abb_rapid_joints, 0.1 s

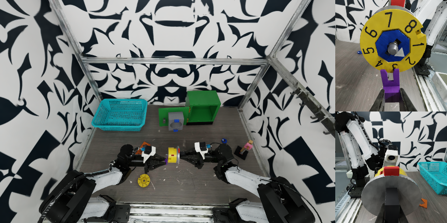R joints 24 79 24 62 -67 7, 211 -43 239, -1 100 4, 100 1 -2, 14. L joints -27 80 20 52 63 0, 202 45 187, 2 -100 -6, -99 -3 14, 22. Camera -60 27 873, 65 0 -76, 2 -100 1
T_ROB_R: MoveAbsJ [23.6,79.3,24.1,62.0,-67.1,6.9], vmax, fine, tool0;
T_ROB_R: g_MoveTo 14.0;
T_ROB_L: MoveAbsJ [-26.5,80.1,19.9,52.2,63.0,-0.4], vmax, fine, tool0;
T_ROB_L: g_MoveTo 21.8;

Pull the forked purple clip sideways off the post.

T_ROB_R: MoveAbsJ [23.6,79.3,24.1,62.0,-67.0,6.9], vmax, fine, tool0;
T_ROB_R: g_MoveTo 0.0;
T_ROB_L: MoveAbsJ [-18.3,74.1,20.4,35.6,70.1,9.1], vmax, fine, tool0;
T_ROB_L: g_MoveTo 9.9;
